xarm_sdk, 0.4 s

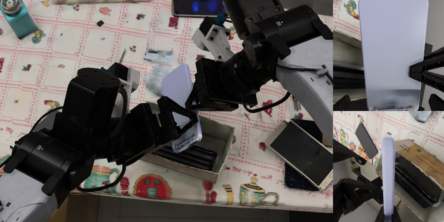R 266 -6 181, -11 61 -78, 12 -77 -62, 8. L 226 28 170, 31 -70 -64, 12 -64 76, 94. Camera 2 -2 861, 35 5 -94, 2 -100 -5
right.set_servo_cartesian([266.1, -6.0, 181.4, -141.5, 0.9, 9.4])
right.set_gripper_position(73)
left.set_servo_cartesian([226.3, 28.4, 170.4, 130.4, -6.3, 18.4])
left.set_gripper_position(844)

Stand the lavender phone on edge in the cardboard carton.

right.set_servo_cartesian([262.6, -2.7, 180.2, -146.9, -2.0, 19.5])
right.set_gripper_position(0)
left.set_servo_cartesian([214.8, 84.4, 174.4, 139.4, -4.7, 23.1])
left.set_gripper_position(849)
